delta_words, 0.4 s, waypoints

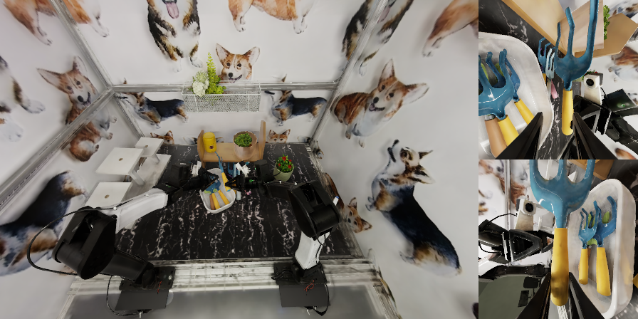R -48 655 393, -97 25 4, 26 94 24, 23. L -121 640 415, 71 50 50, 56 -83 4, 41. Camera 790, 0 76 65, 100 0 0

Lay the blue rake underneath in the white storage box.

R left 15 up 28 cw 2 tipleft 11 close 23 L right 9 up 33 away 10 tipaway 8 cw 3 tipright 13 open 1
